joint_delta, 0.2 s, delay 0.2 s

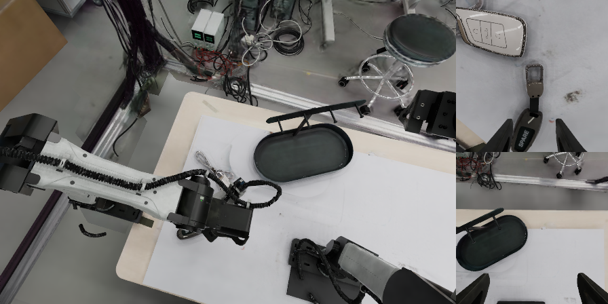R joints -12 77 98 -85 -6 -11, 271 -353 303, 46 0 -89, 0 -100 0, 94. L joints -87 97 64 -54 -4 -55, 25 8 55, 7 -5 -100, -54 -84 1, 45. Camera -32 -50 704, 35 9 -93, 26 -96 0

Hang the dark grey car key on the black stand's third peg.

L525552503559498510499
